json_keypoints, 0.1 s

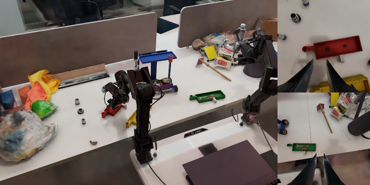R 214 -380 226, 56 -6 -82, -11 -99 0, 17. L 339 323 66, 43 22 -87, 48 -88 2, 33. Camera -663 619 930, 73 -32 -60, -40 -92 0
{"right": {"points": [146.0, -372.5, 324.3, 215.8, -361.7, 225.6, 211.6, -398.5, 225.5]}, "left": {"points": [286.8, 296.8, 170.7, 351.3, 300.0, 66.3, 326.2, 346.2, 65.4]}}

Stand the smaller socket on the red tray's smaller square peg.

{"right": {"points": [146.0, -372.4, 324.2, 215.9, -362.0, 225.5, 211.7, -398.1, 225.4]}, "left": {"points": [278.5, 317.9, 175.0, 348.0, 313.9, 73.0, 324.3, 367.8, 71.7]}}
